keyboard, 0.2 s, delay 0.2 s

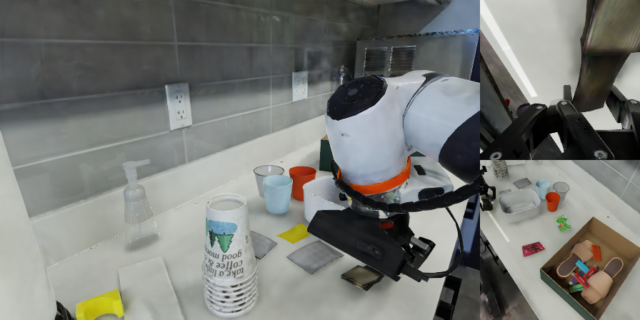R 259 348 439, 37 89 26, -58 0 81, 37. Camera 373, -1 32 95, 100 4 0

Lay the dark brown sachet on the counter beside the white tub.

> x15
